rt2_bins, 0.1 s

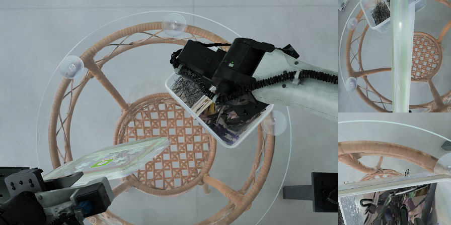R 190 -144 80, 17 -22 -96, -80 -60 0, 29. L 7 135 250, 47 -46 -76, -88 -34 -33, 11. Camera -8 -6 854, 20 1 -98, 2 -100 -1

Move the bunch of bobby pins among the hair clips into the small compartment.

0 129 127 122 128 128 128 176 128 128 128 128 128 128 255
